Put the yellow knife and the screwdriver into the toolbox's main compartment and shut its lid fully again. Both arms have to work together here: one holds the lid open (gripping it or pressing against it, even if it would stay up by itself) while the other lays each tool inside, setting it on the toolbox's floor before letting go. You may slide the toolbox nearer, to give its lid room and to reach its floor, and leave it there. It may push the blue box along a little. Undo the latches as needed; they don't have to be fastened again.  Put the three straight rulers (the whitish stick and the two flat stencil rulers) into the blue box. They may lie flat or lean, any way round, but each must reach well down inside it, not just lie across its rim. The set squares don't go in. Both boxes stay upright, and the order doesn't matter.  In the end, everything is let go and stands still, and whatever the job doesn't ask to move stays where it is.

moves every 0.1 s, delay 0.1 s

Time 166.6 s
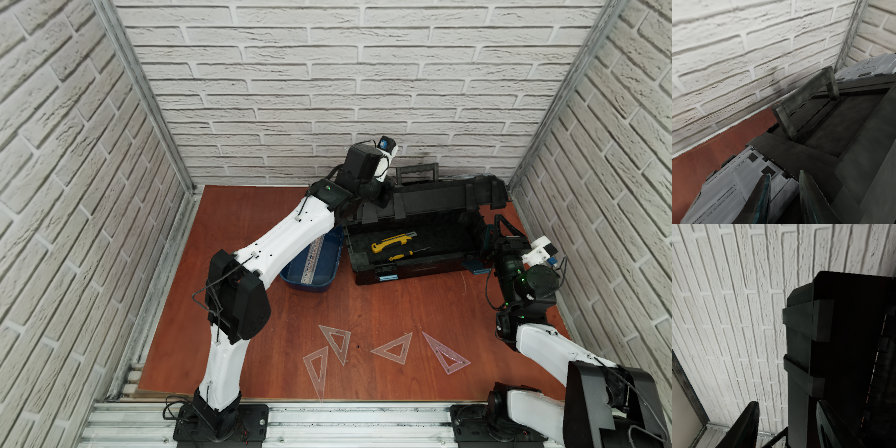C552 R597655370496485599496599514039 L536650400552549570581499441023

R508527477468507500500 L509535463484509513500
R509527475465508499500 L510542456482509516500
R509528471463509499500 L510548452480510517500
R509531468461509499500 L509551453480510518500
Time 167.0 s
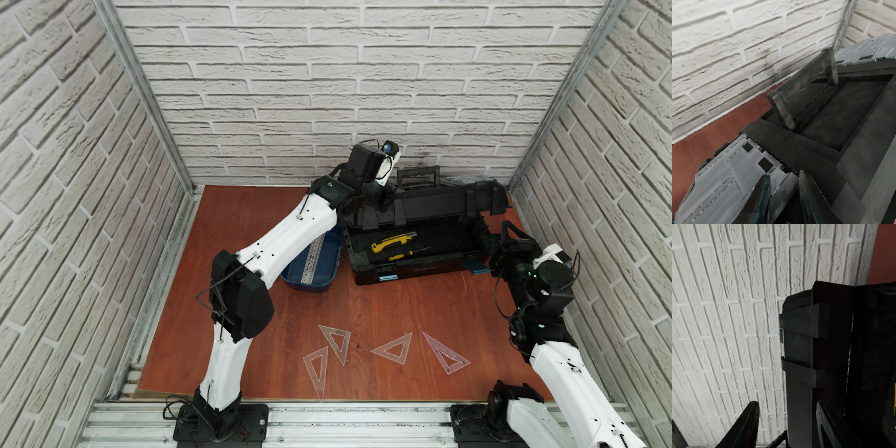C552 R599653363502505600496600495039 L537654394551558563578499438023

R507535475468506499500 L507545463483508515500
R504535482476504499500 L506546468484507514500
R501532488483502499500 L505545471485506514500
R500522491489501499500 L505545472485506513500
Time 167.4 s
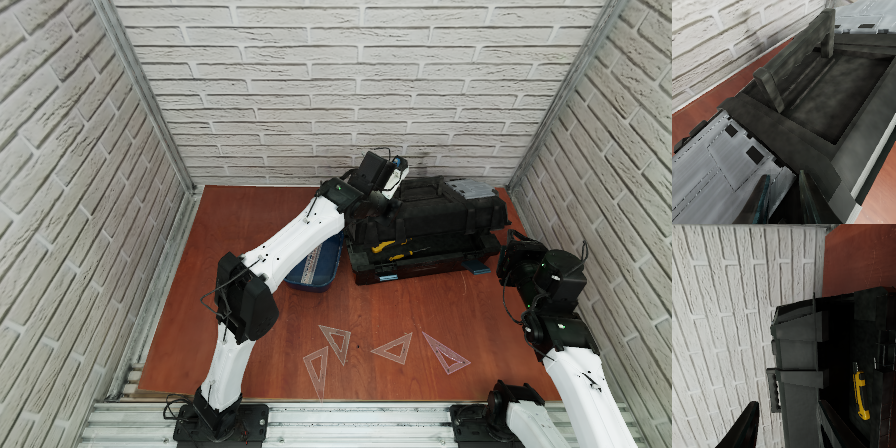C552 R601657358508528596495596472039 L538660386547570554575500434023

R499512494494500499500 L504540476487505511500
R499507495496500499500 L503538479488505511500
R499504497 L502535482489504510500
R499501498 L502532484490504509500
